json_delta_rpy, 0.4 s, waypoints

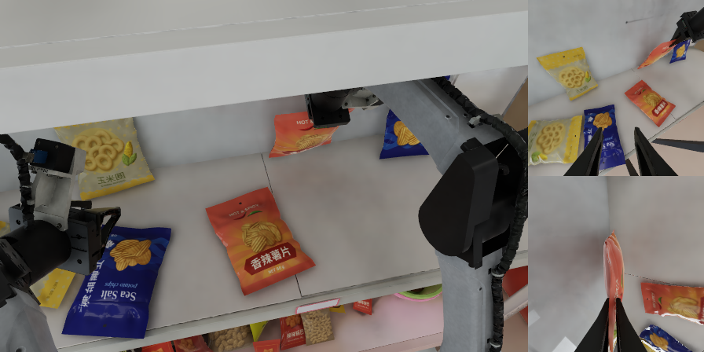R 478 -80 209, 46 4 -89, -89 -7 -46, 9. L 233 265 278, 80 -29 -52, -33 -94 1, 41. Camera -63 69 682, 64 -5 -76, -8 -100 0

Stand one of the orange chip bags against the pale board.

{"right": {"position": {"x": 2.7, "y": 1.7, "z": -15.1}, "rotation": {"roll": -1.5, "pitch": 0.2, "yaw": -2.7}, "grip": 0.21}, "left": {"position": {"x": -0.2, "y": -0.2, "z": -0.2}, "grip": 0.43}}
